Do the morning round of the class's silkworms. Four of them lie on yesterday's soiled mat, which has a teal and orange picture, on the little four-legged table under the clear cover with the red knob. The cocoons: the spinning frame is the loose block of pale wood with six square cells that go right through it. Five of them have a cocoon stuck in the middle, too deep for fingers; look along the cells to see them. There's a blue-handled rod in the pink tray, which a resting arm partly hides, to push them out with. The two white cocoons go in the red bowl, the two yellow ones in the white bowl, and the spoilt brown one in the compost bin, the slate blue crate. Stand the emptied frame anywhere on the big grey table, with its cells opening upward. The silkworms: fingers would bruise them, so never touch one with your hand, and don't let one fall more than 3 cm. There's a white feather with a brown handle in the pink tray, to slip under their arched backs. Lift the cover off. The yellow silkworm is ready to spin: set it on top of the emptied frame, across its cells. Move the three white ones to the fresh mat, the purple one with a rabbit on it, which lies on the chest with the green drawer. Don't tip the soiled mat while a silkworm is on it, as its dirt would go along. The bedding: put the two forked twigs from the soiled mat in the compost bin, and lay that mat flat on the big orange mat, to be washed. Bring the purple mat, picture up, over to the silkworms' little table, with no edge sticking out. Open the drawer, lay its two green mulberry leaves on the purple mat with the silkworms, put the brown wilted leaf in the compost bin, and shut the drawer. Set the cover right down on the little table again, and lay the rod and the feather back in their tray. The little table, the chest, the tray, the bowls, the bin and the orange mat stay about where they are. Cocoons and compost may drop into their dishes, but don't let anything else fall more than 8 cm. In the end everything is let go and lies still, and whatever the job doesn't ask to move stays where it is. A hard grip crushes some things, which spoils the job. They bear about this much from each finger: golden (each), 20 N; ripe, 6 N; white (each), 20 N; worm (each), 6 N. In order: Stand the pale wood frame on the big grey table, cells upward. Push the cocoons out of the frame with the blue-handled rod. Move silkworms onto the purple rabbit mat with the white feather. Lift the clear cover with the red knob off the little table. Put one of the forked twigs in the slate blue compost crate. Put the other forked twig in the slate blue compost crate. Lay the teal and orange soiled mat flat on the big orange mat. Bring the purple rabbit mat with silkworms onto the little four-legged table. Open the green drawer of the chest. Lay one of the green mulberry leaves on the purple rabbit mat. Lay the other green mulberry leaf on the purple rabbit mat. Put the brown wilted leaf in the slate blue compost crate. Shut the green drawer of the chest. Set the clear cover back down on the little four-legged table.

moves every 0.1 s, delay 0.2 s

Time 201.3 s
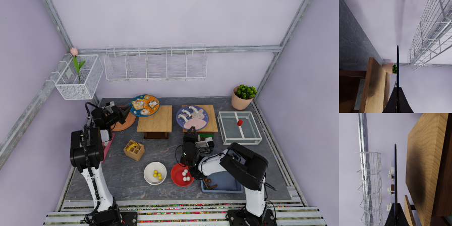C550 R527678378526501596501600499002 L438679412564502577498400504003

R457511507497491497499 L447515502492471503499
R454517506496490495499 L446514501492471503499
R454518507496490495499 L446514500492471503499
R454517507496490495499 L445516499491471503499
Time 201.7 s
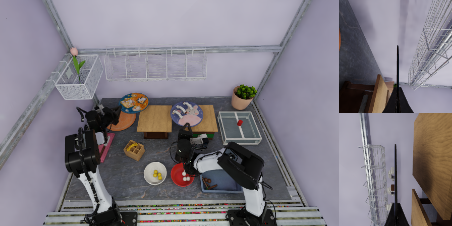C550 R517675380522500598498600501002 L424679413541506591499400508003

R454516507496490495499 L448521498490472502499
R454516507496490496499 L451524497490474502499
R453517507496490496498 L461534496489479502499
R453518507496490496499 L469541495489483502499
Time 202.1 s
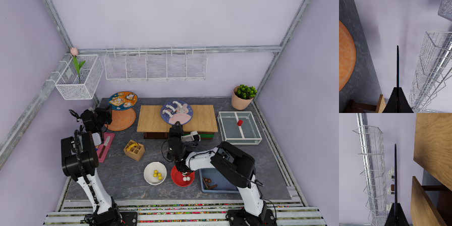C550 R505674383515500599498600500002 L410680414516511598498401512003

R453519506496489495499 L480552495487488502499
R454519505497489495498 L487562495486492501499
R465520503497491496499 L491561496487495500499
R470521502497493496499 L495563495486496499499
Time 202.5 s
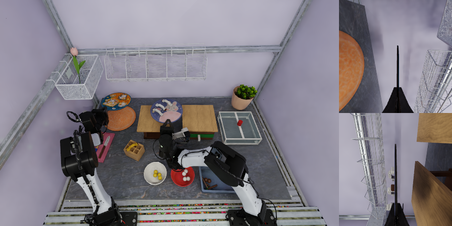C550 R492674386507500600499600500002 L403684414503516599498401516003

R474521501497494496499 L497556495488497500499
R474519501497494496499 L498551495489497500499
R478519500497494496499 L499548494490498500499
R482521499497495496499 L499545494491499500499
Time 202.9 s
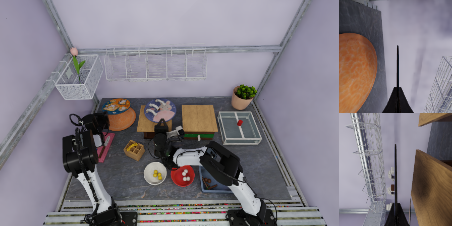C550 R486675388503500600499600500002 L401694414500523597497403523003

R486523499497496497499 L500541494493499501499
R487525499497496497499 L500539494493499501499
R488525498497496497499 L500537494494499501499
R489524498498497498499 L500535495495500501499
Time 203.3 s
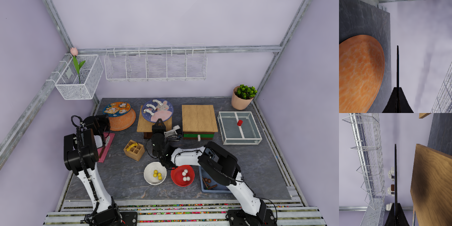C550 R484676388502501600500600499002 L401700414498526596497404526003

R490523497498497498499 L501535495495500501499
R491523497498497499499 L501536495495500500499
R491520497499497499499 L501533494495500500499
R492518497499497499499 L501529494495500500499
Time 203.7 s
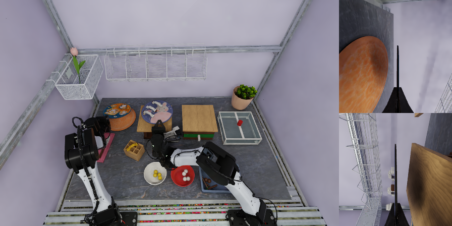C550 R483679388501502600502600498002 L401703414498527596497404527003

R491517497499497499499 L501527494495500500499
R492516497499497499499 L502526494495500500499
R492516497499497499499 L502526494495500500499
R492516497499497499499 L502526494495500500499
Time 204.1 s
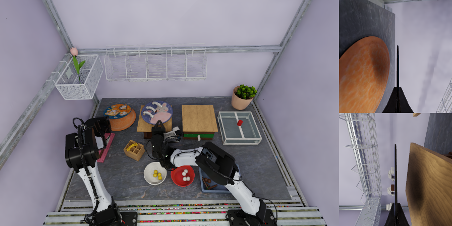C550 R483680388501502600502600498002 L401703414498526596497404526003

R493514497 L501524494495500500499
R495508498 L501515496497500500499
R498501499 L500505499
hold
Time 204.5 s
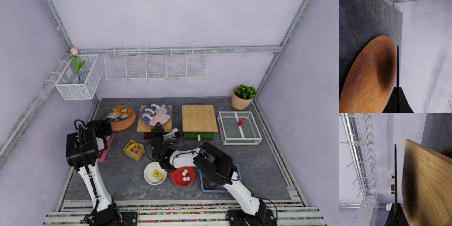C550 R481684388498503600504600497002 L401710412498531595496405531003

hold
hold
hold
hold
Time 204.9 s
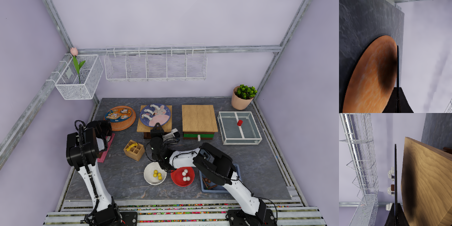C550 R481684388498503600503600497002 L401710412498530595497405530003

hold
R500502501 L500500500500500500514
R500504501 L500500500500500500509
R500506501498501500499 L500501500497500500518
R500508501497501500499 L500503499495500500510
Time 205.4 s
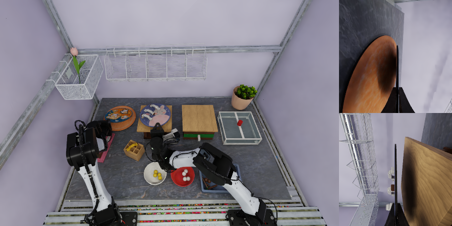C550 R481684388498503600502600497002 L401710412498530595497405530013

R500509501496501500499 L500505498492500500506
R500510500495502500499 L500505498491500500500
R500509500495502499499 L500502499490500500500
R501508500495502499499 L500498499490500500500
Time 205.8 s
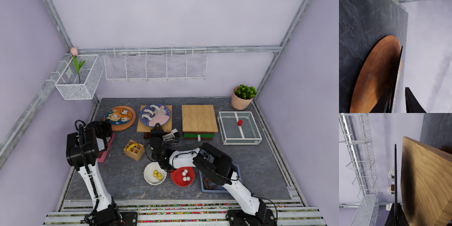C550 R480685388498505600500600495002 L401713411498536593497407536022

R501506500496502499499 L500494500491500501500
R502504500497502498499 L500492499491500501500
L500490499491500501500
L500490499491500501500
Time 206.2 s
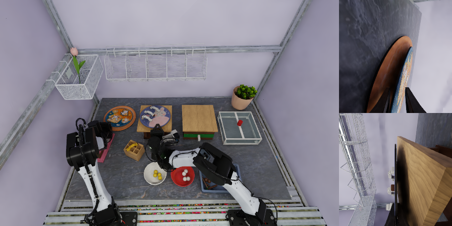C550 R480687388498508600500600492002 L401718410498546589496411546022

R502499499 L501489494492501501500
R502499499 L501489489494501501500
R502499500 L501487483496500500500
R502499500 L501487478
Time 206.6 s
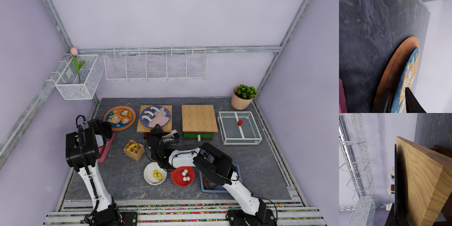C550 R480687388499509600501600491002 L401718408499553585497415553022

L502489474
L500490474
L499481477
L499471480
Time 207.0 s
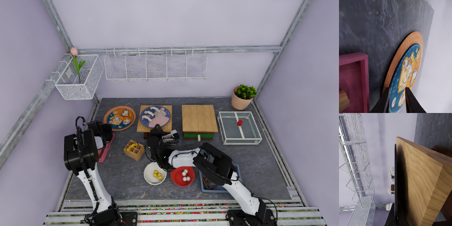C550 R480687388499509600501600491002 L403718402499556583496417556022

L502457482503501501500
L504451481
L505453479
L505471482
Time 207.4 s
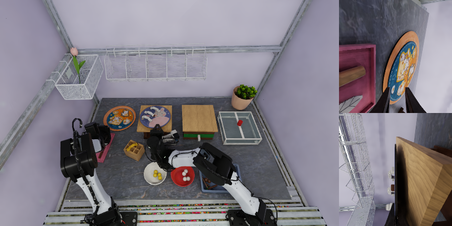C550 R480687388499509600501600491002 L403709397497553585498415553022

L505480481496501498500
L505487480495501497500
L506486480495500497500
L505481483497500498500
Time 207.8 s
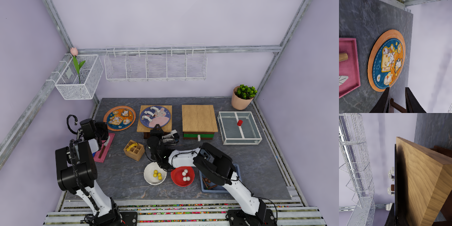C550 R480687388499509600501600491002 L404699394497552585498415552022

L504483485497500498500
L504487486497500498500
L503492488497500498500
L502491490
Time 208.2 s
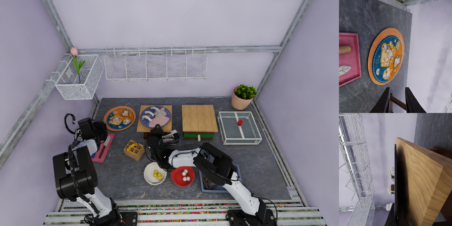C550 R480687388500509600501600491002 L405694391497553585498415553022

L502489490
L502487490
L502484490
L501485491
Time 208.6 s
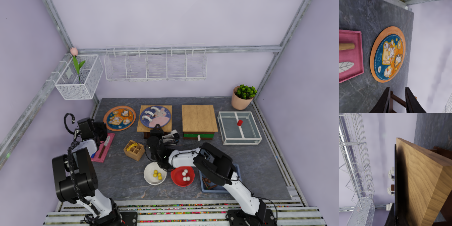C550 R480687388500509600501600491002 L405693390498554584498416554022

L501488492
L500491494
L500491495
L500491495
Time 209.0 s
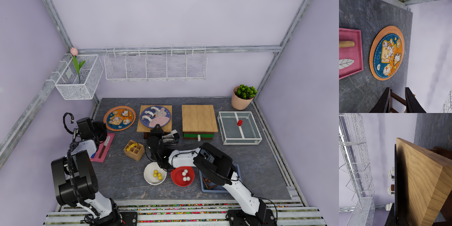C550 R480687388500509600501600491002 L406692389498554584497416554022

L500490495
L500491496
L500493498
L500497500
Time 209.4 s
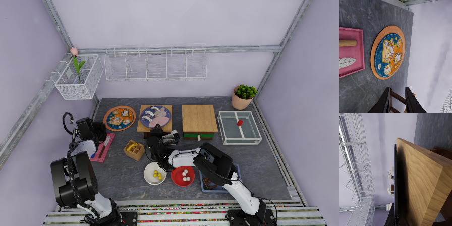C550 R480687388500509600501600491002 L406690388498554584497416554022

hold
L500498502
L499498502
hold
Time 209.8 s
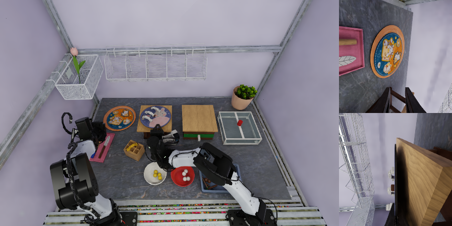C550 R480687388500509600502600491002 L406690387498555584497416555022

hold
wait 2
R499500500497500501514
R499500500494500500505
R499499500490499500500
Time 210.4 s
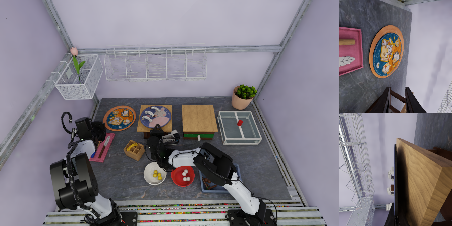C550 R481687388500510600502600490004 L406690388498554584497416554022

R498500501486499499500
R496497501484498496505
R494498501482496491505
R495503500484495490508
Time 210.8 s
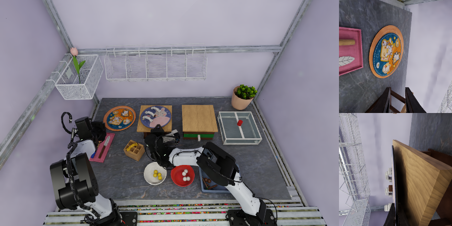C550 R481686387501519598504598481005 L406689388498554584497416554022

R498505500486496491506
R500506500491497494506
R499502501494498498500
R497498502497498501500
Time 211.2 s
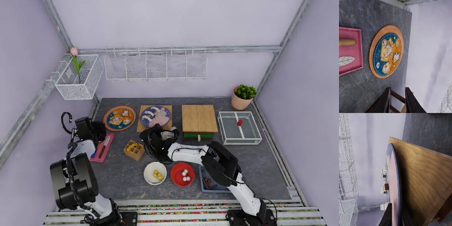C550 R480688387501532595516593468014 L406689388498554584497416554022

R497496503498499502500
R497496503498499503500
R497496503499499503500
R497497499499499502500
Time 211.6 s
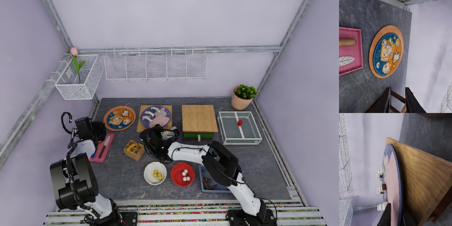C550 R481688387501534594518593466015 L406689388498554584497416554022

R497497495
R498497490500498500500
R498497486500498498500
R500497484501499497500
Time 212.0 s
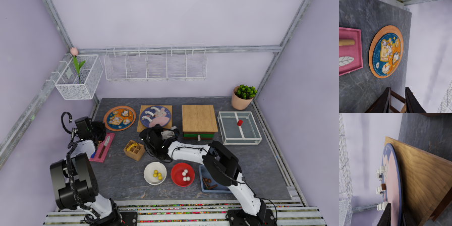C550 R480688387501535594517592465015 L406689388498554584497416554022

R499499482501498497500
R498501479501498495500
R499500478501498493500
R500496475502497487500
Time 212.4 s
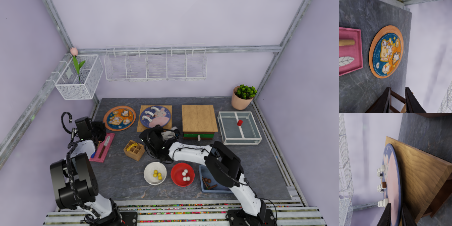C550 R481687383499536593519592465015 L406690388498554584497416554022

R502493471502495481500
R506492470502493476500
R510494471501492473500
R523502477499491472500
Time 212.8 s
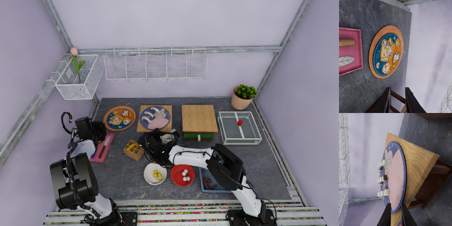C550 R480685376498536593531589467015 L406690388498554584497416554022

R532508482497490471500
R540513487495489471500
R541514490494487473500
R528512495495490480500
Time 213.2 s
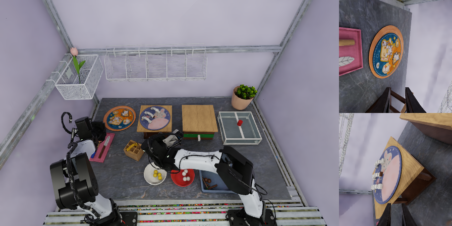C550 R487685369498539592556577469015 L406690388498554584497416554022

R529513496495489481521
R529515495494488480521
R525516494495490483511
R527512496494489483500
